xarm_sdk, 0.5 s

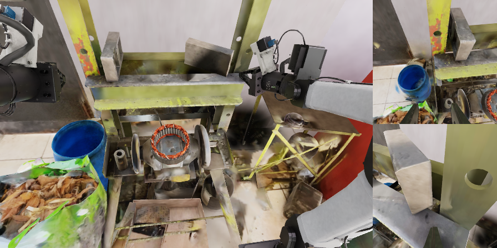R 460 -234 1007, 81 46 -35, 50 -87 1, 0. L 334 247 1101, 84 -7 -54, -10 -99 -3, 38. Camera -45 36 1374, 65 -14 -75, -13 -99 7
right.set_servo_cartesian([459.8, -233.7, 1006.9, 179.1, -69.3, 30.6])
right.set_gripper_position(0)
left.set_servo_cartesian([333.8, 246.6, 1100.6, -177.3, -57.3, -8.3])
left.set_gripper_position(352)

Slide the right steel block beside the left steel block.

right.set_servo_cartesian([468.4, -222.0, 995.9, 182.4, -69.0, 27.7])
left.set_servo_cartesian([317.4, 237.2, 1087.7, -180.9, -55.0, -12.0])
left.set_gripper_position(348)
